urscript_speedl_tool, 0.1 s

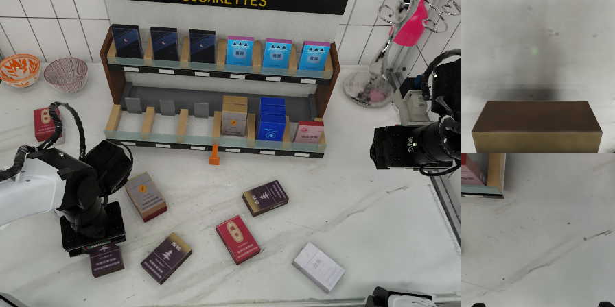R 318 522 399, -1 86 50, 100 -1 3, 68. L -211 692 286, 0 100 0, 94 0 34, 49. Camera 742, 4 80 59, 100 -5 0

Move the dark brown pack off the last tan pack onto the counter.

speedl(in_tool([0.000, 0.000, 0.000, 0.00, 0.00, 0.00]), a=5) # right
rq_move(66) # right
speedl(in_tool([-0.035, -0.029, 0.060, 0.09, -0.11, 0.02]), a=5) # left
rq_move(146) # left
